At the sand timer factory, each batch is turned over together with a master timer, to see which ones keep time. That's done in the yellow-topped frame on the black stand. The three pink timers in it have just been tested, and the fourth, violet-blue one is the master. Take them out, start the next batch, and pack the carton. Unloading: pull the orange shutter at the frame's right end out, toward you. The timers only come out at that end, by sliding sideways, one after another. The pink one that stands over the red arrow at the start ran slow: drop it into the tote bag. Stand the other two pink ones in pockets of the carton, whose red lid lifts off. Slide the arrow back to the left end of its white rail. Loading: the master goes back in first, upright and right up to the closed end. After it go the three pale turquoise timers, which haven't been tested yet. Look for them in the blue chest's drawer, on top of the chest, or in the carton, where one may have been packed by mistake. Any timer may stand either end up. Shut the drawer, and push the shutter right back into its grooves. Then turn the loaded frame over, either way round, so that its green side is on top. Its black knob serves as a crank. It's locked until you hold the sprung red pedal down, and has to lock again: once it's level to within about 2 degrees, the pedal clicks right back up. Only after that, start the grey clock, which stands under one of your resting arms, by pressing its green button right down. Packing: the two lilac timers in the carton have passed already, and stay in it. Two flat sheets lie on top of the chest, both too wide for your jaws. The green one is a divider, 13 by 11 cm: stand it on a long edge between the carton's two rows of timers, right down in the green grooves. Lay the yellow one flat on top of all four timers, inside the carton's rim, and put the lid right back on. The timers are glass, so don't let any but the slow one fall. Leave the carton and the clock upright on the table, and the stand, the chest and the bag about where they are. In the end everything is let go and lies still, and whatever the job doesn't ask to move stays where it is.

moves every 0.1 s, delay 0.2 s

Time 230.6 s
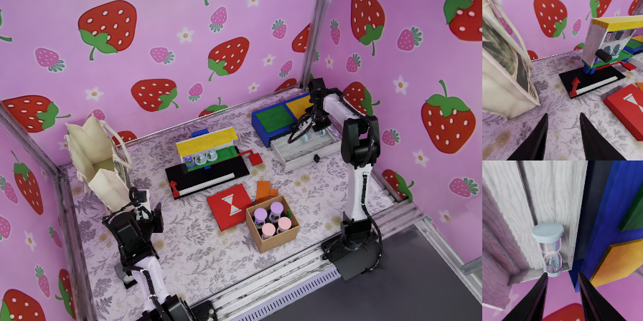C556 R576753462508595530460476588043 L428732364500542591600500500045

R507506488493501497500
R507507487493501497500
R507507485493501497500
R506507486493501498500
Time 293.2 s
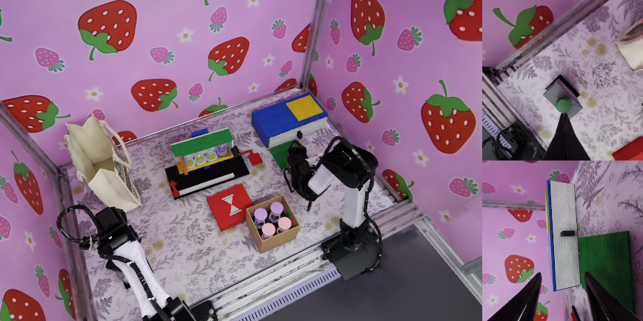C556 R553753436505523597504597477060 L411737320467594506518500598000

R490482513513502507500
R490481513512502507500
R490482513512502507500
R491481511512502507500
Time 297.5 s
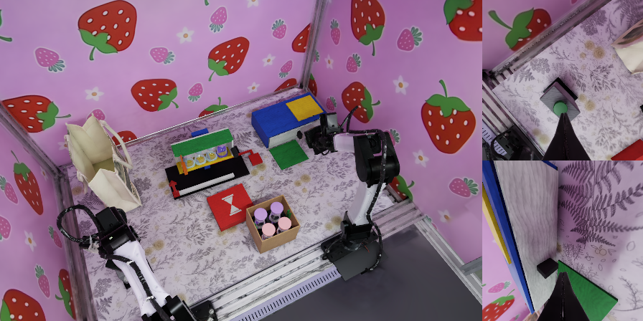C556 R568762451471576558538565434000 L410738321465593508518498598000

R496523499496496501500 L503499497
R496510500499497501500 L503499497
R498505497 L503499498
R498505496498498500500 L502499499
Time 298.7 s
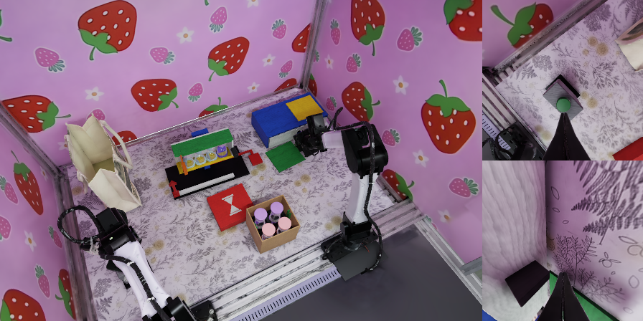C556 R557770451469580552542560432000 L411738320467594506518500598000

R476506474496500500500
R476507473495499500500
R485507477495499500500
R493507481495499499500
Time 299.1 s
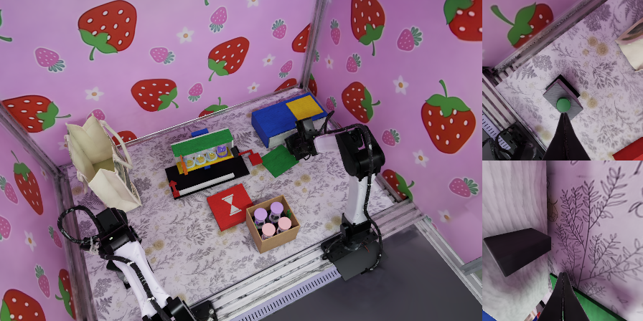C556 R548770447468579552542561433000 L411738320467594506518500598000

R502507485495499499500
R504507486495499498500
R509495484493502498500
R514484483491505497500
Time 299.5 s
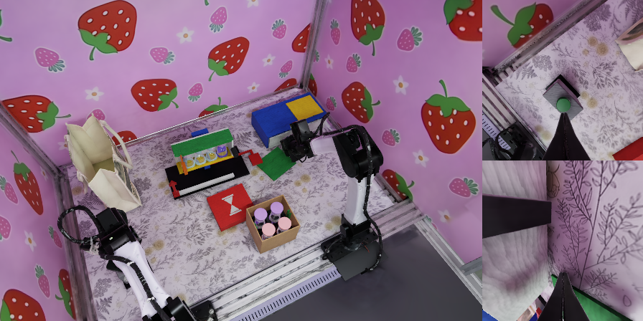C556 R544770446467579552542561433000 L411738320467594506518500598000

R501480484494513498500
R484477490499519500500
R466478493503518501500
R462479495504515502500
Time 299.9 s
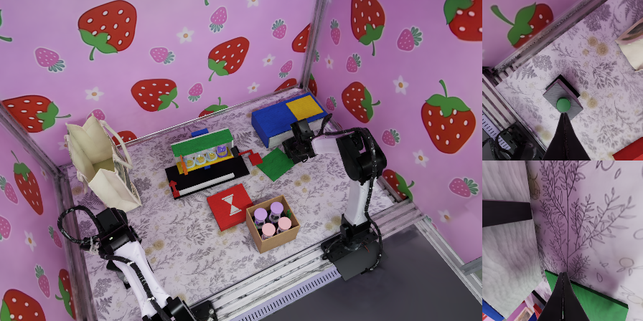C556 R545769441473584547539554426000 L411738320467594506518500598000

R472481499504514502500
R480488506503511502500
R484495509502508501500
R484501509501505500500
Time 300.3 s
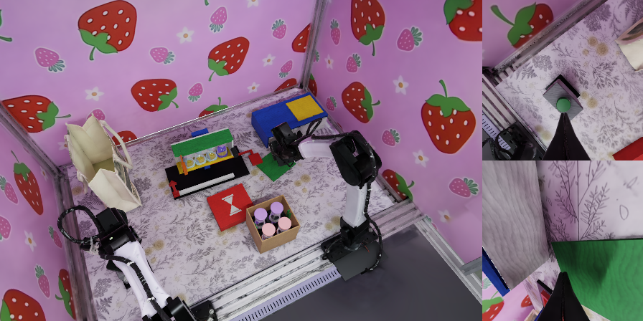C556 R532765437477582551531556424000 L411738320467594506518500598000

R486501507
R489501508
R492499510
R494500512
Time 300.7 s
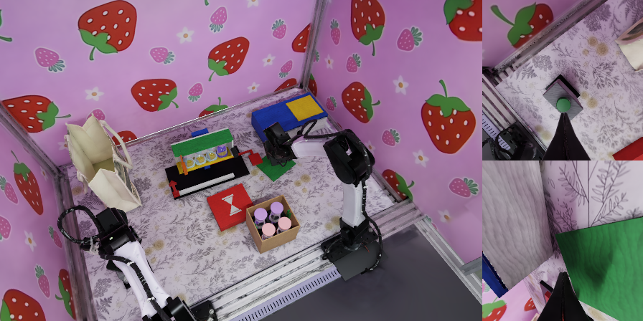C556 R527766438478582552528557422000 L411738320467594506518500598000

R494501512
R494501511502500500500
R494500511
R495498510
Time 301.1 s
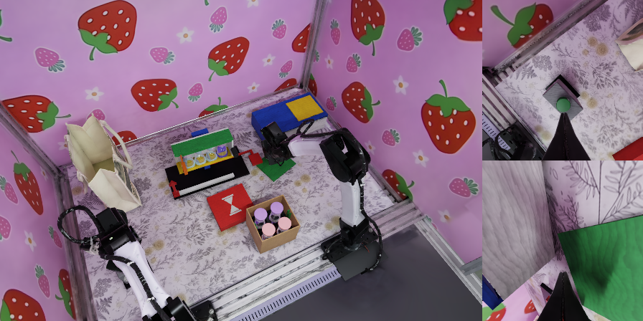C556 R526767440479583552528556422000 L411738320467594506518500598000

R495495510
R496494509
R496494508
R497495508
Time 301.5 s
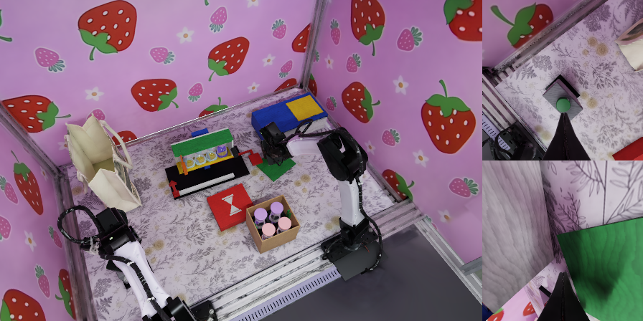C556 R525769440479583552528556422000 L411738320467594506518500598000

R497495508
R497495507
R498496505
R500498503
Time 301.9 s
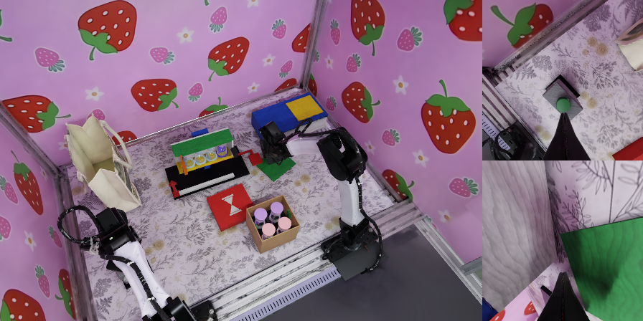C556 R524768441479582552528557422000 L411738320467594506518500598000

hold
hold
hold
hold
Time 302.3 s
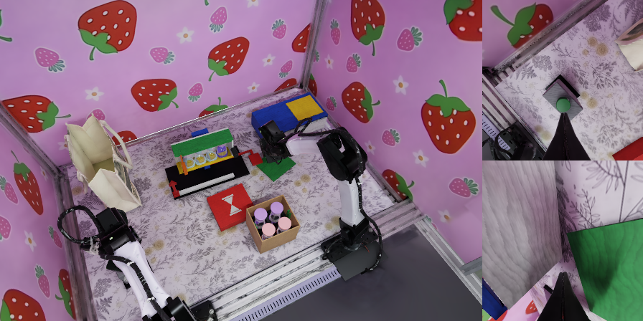C556 R524767442479582554528558423000 L411738320467594506518500598000

R505504502 L506497504500508500540
R509507505501499501500 L512494509502517499540
R509512503 L520491518504523500540
R510517499499500500500 L526490526505525500540
R506516494 L530494533505525500540
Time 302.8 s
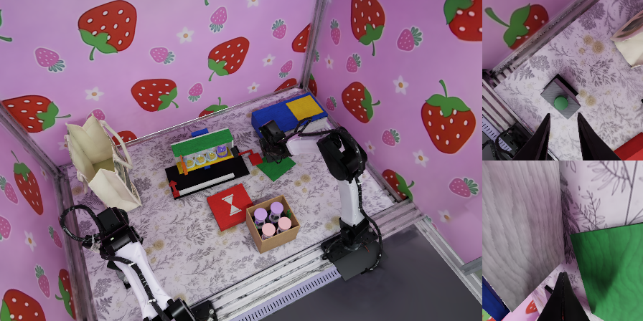C556 R524767444478580555528559425000 L412737321467594510525498597042

R503512493497499500500 L529497536505523501524
R503507493 L525498533505519501508
R507508484492499498500 L525501533505519501500
R513512473487499496500 L526504534504519501500
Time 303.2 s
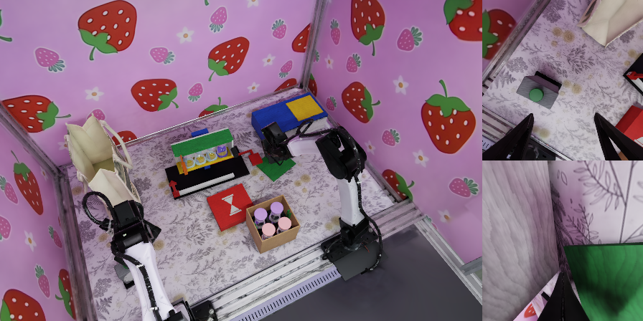C556 R526770444479581555528559424000 L422735330471593523548493587087

R515513470486500495500 L522506530503518501500
R517511464483500495500 L523508530504520502500
R520511458481500494500 L524508531505523502500
R522511454479500493500 L526509531505526502500
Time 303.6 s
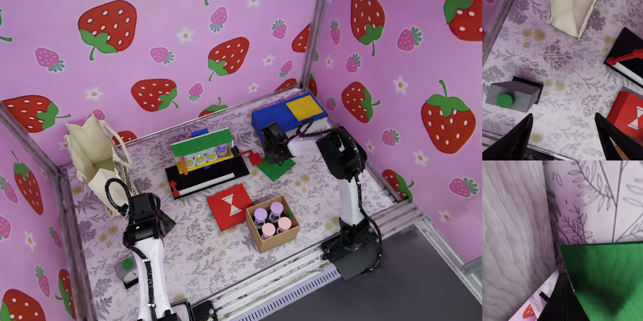C556 R527770443480582553529557423000 L431736340476592532564490576088

R523511452478500493500 L526509531505528502500
R522510453479500493500 L523509528506529503500
R521509455480500494500 L522508526506530503500
R517508464485500495500 L520507524507531503500
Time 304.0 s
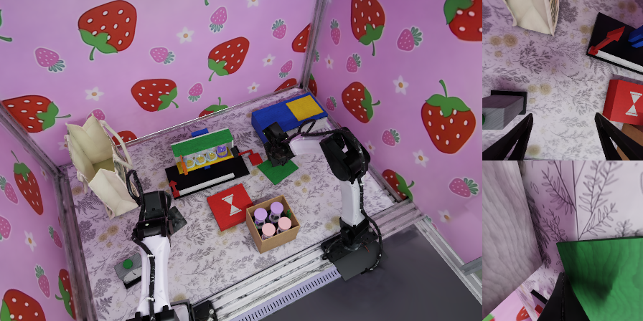C556 R530770437483588545531548418000 L439739347484590540580488558088

R513507473488501497500 L520506523507532503500
R511507477491501498500 L519507521507533503500
R511506478491501498500 L519506520507533502500
R511495479486499495500 L518506518507533502500
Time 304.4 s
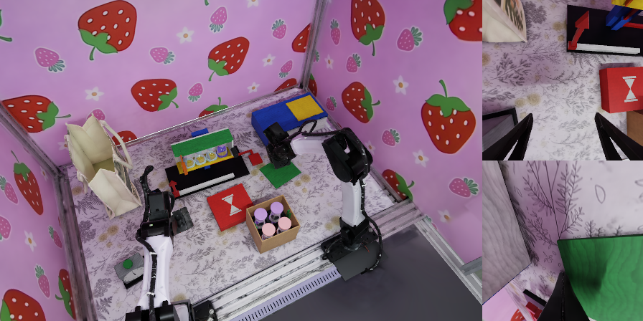C556 R532770433485591539532542415000 L444742352494588546593488534088

R511483479481497492500 L518506517507533502500
R516481482482490492534 L516506515507533502500
R521486486485484494534 L515506513507533502500
R538499481483482492521 L513506512508533502500
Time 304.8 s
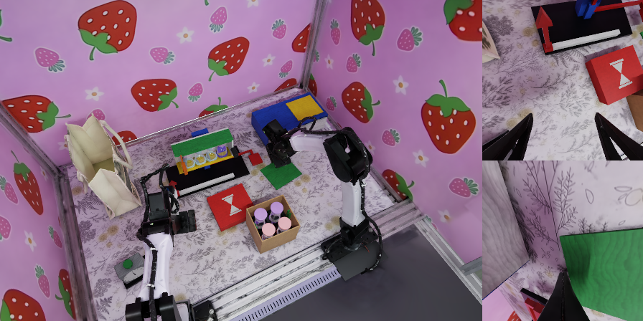C556 R532767432487593533535536413007 L449745355508587550599488504088

R544499479482481492500 L513506511508534502500
R539497482484485493500 L513506510507534501500
R535497484486489494500 L513505509507533501500
R530502480486493495500 L512502510508532500500
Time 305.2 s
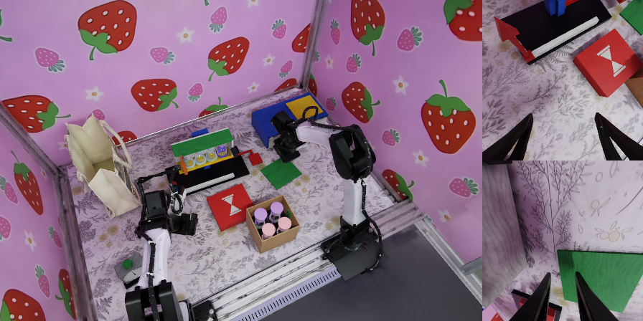C556 R542765432490597521549523416034 L452748357521585548596490476088

R526507478486497495500 L511498511509530500500
R518507480488498496500 L509495510508523500500
R516509479489499496500 L509496508507522499500
R515509480489500497500 L509496506506520499500
